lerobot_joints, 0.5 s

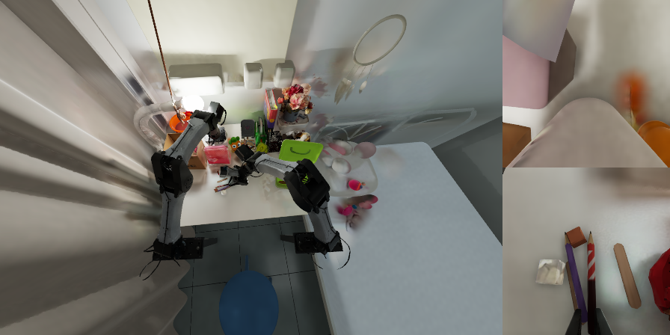R joints 40 131 90 -32 -43 -48, 288 87 16, -28 66 -70, 96 18 -22, 13. L joints -18 143 135 -67 -7 -24, 524 157 71, 29 4 -96, 11 -99 -1, 33. Camera 51 2 730, 41 -3 -91, -4 -100 2
{"right_j1.pos": 40.2, "right_j2.pos": 130.9, "right_j3.pos": 89.8, "right_j4.pos": -31.7, "right_j5.pos": -43.2, "right_j6.pos": -48.4, "right_grip.pos": 13, "left_j1.pos": -18.2, "left_j2.pos": 142.9, "left_j3.pos": 134.6, "left_j4.pos": -66.7, "left_j5.pos": -7.1, "left_j6.pos": -23.8, "left_grip.pos": 35}

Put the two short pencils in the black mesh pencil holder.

{"right_j1.pos": 38.8, "right_j2.pos": 124.9, "right_j3.pos": 100.0, "right_j4.pos": -52.8, "right_j5.pos": -36.2, "right_j6.pos": -56.4, "right_grip.pos": 0, "left_j1.pos": -19.7, "left_j2.pos": 137.5, "left_j3.pos": 134.6, "left_j4.pos": -66.5, "left_j5.pos": -12.7, "left_j6.pos": -24.7, "left_grip.pos": 35}
